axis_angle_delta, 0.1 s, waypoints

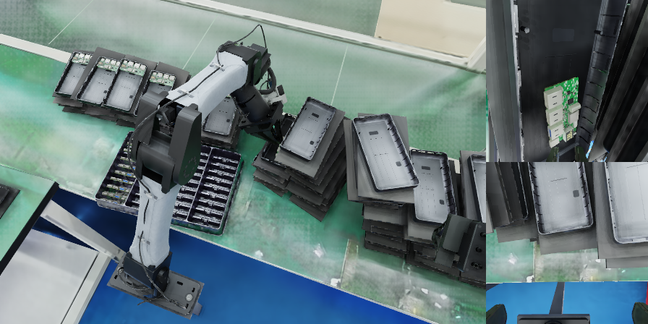R 191 -275 305, 45 0 -89, 0 -100 0, 92. L 398 67 128, -10 -62 -78, 0 -79 62, 13. Camera -32 6 758, 47 16 -87, 34 -94 0

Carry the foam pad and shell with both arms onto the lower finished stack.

right position: 0.0 0.0 0.0; rotation: -0.19 -0.97 -0.16 0.1
left position: 0.4 1.7 2.0; rotation: -0.49 -0.87 -0.08 3.4; gripper: 1.3
